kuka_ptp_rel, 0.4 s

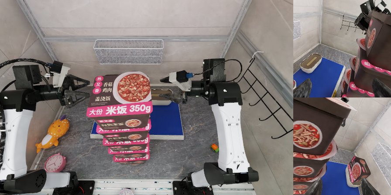R joints 4 85 116 -70 -73 -61, 262 -129 487, 17 97 -18, 92 -9 39, 58. L joints 4 78 106 -62 75 24, 265 161 478, 28 -95 -15, -93 -31 20, 88. Camera -110 -73 875, 64 1 -77, 1 -100 0

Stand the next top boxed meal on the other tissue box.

R: PTP_REL {A1 0.97, A2 -3.41, A3 0.36, A4 -3.09, A5 -1.10, A6 0.75}
R: GRIP(58.2)
L: PTP_REL {A1 -2.99, A2 -2.50, A3 2.02, A4 -4.80, A5 0.88, A6 -4.83}
L: GRIP(87.6)
